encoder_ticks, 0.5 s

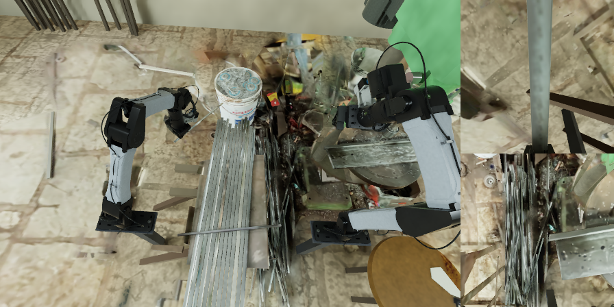R joints 15 77 99 -84 6 14, 273 -347 311, 48 1 -88, 0 -100 -2, 92. L joints -19 131 99 -61 -1 19, 400 265 4, -3 3 -100, -62 -79 0, 8. Camera -184 24 850, 51 0 -86, 5 -100 2
2216,2921,3170,1093,2122,2204,92,1833,3534,3178,1351,2038,2267,8

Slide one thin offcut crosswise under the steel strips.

2216,2921,3170,1093,2122,2204,92,1833,3555,3162,1356,2035,2267,0
